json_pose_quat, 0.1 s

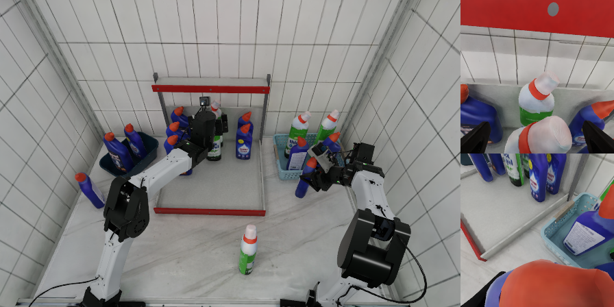R 408 -326 183, 56 59 -58, 72 -69 0, 65. L 605 25 266, 98 -4 -20, -2 -100 8, 91. Camera -116 -57 900, 65 1 -76, 1 -100 0
{"right": {"position": [0.408, -0.326, 0.183], "rotation": [0.180, -0.818, -0.351, -0.420], "gripper": 0.065}, "left": {"position": [0.605, 0.025, 0.266], "rotation": [0.037, 0.775, 0.017, 0.630], "gripper": 0.091}}

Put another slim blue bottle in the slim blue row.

{"right": {"position": [0.408, -0.324, 0.185], "rotation": [0.177, -0.820, -0.347, -0.420], "gripper": 0.025}, "left": {"position": [0.605, 0.024, 0.227], "rotation": [0.017, 0.804, -0.002, 0.594], "gripper": 0.092}}
